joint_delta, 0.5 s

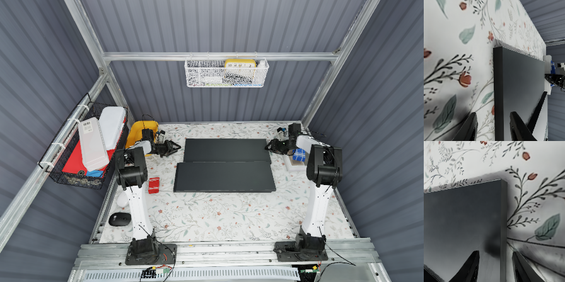R joints -8 131 94 -31 -32 6, 515 -283 27, 39 48 -78, -1 -85 -53, 37. L joints 9 135 94 -24 52 -12, 523 252 28, 39 -74 -55, -2 -61 80, 38. Camera -113 67 887, 63 -2 -78, -2 -100 1

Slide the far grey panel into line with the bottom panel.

R540486479518494535499 L490487479516499483499
